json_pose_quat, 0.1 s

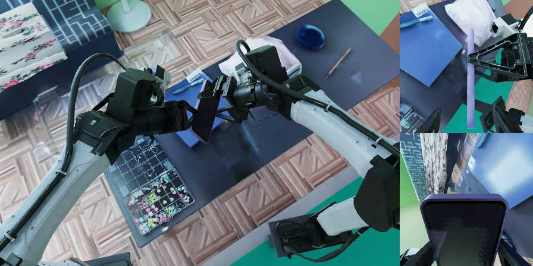R 357 -81 199, 29 74 -61, -34 -52 -79, 73. L 313 -6 247, 31 -66 -68, -29 -75 59, 60. Camera 3 17 854, 39 -8 -92, -19 -98 0
{"right": {"position": [0.357, -0.081, 0.199], "rotation": [0.438, -0.869, 0.225, -0.056], "gripper": 0.073}, "left": {"position": [0.313, -0.006, 0.247], "rotation": [0.344, 0.913, -0.084, 0.203], "gripper": 0.060}}

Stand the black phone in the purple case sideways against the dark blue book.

{"right": {"position": [0.358, -0.082, 0.201], "rotation": [0.438, -0.869, 0.223, -0.059], "gripper": 0.032}}
